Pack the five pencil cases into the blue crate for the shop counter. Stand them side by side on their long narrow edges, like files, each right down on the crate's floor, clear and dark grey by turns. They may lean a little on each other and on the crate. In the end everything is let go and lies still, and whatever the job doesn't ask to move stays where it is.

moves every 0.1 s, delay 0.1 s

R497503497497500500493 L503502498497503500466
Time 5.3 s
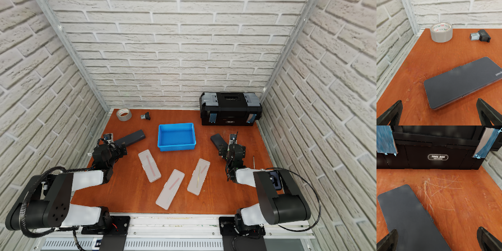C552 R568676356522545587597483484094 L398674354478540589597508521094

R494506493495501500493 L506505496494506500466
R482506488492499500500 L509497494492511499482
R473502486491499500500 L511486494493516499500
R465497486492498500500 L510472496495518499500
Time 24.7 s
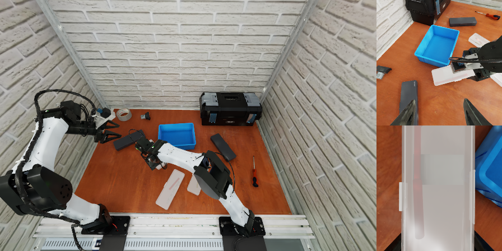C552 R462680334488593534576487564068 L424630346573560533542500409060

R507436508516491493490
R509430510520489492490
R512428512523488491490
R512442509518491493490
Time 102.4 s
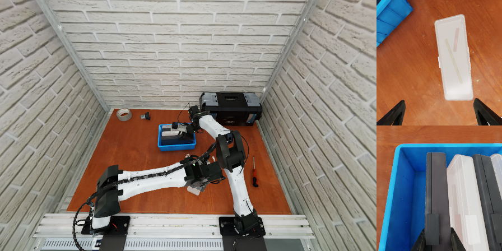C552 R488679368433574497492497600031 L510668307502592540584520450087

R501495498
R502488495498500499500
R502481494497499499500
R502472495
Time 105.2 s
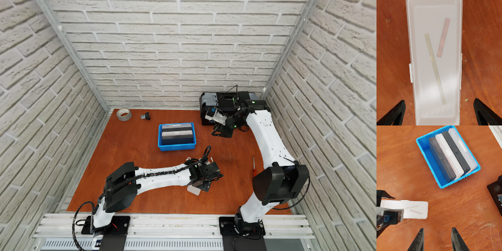C552 R535634347446582521536500593032 L517687307512596526591500459087

R520497475499504498500 L498516497497500500500
R515498478499502498500 L498515497497500500500
R512499480499502498500 L497513496497500500500
R512499481 L496513496497500501500
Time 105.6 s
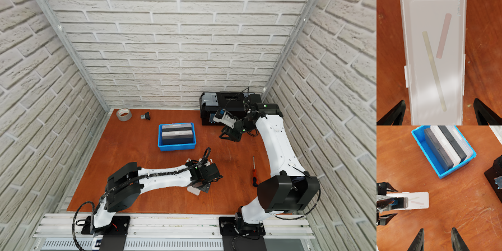C552 R543633343449583523542500591032 L517690307512596526591500460087

R511498482500502499500 L495513496496501501500
R508498483 L495512496496501501500
R506498483500501499500 L495512496496501501500
R505498484 L495511496497501501500
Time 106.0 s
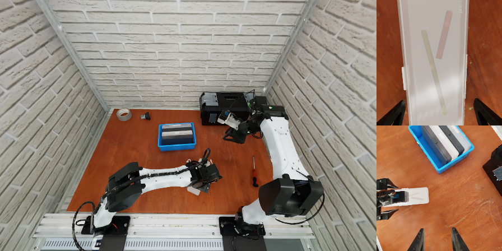C552 R547633341451583525546501589032 L517692307512596526592500460087

R505498485501501499500 L494511495497501501500
R505498485 L494511495497501502500
R503498487 L494510495497501501500
R500498488 L495508496497501501500
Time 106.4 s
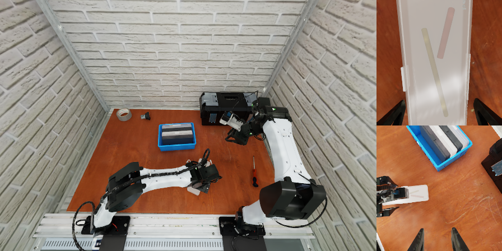C552 R549633339452584526548500588032 L517693307511596526592500460087

R498499489 L496507496497501501500
R498499489 L496507496497501501500
R498498489 L496507496497501501500
R498498489 L496506496497501501500
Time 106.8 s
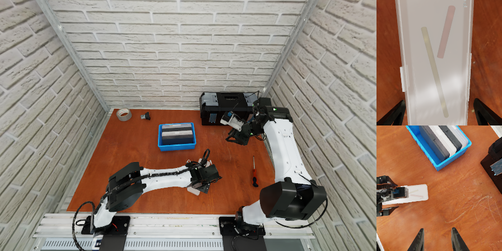C552 R550633339452584526548500588032 L516693306511596525592500460087

R498498491 L497505497
R498499494 L499502499
R499501497
hold
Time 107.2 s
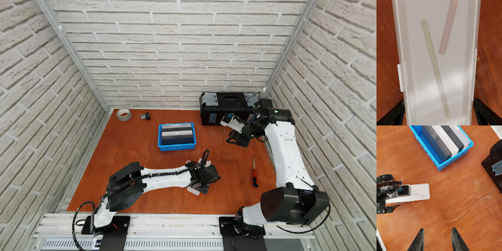C552 R549632336452584527547499588032 L516695306511597523592499460087

hold
hold
hold
R500500501499500500528 L499500500500500500460
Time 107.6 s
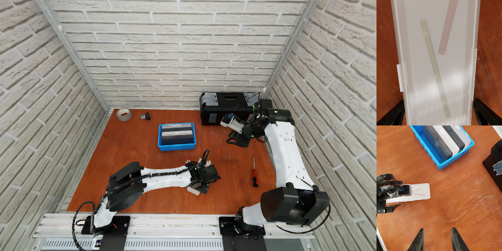C552 R549633336452584526547499588032 L516695306511597523591499459087

R500500501499500500528 L499500500500500500460
R500500501500500500515 L500500500500500500460
L499500500500500500460
R500500502 L499500500500500500460
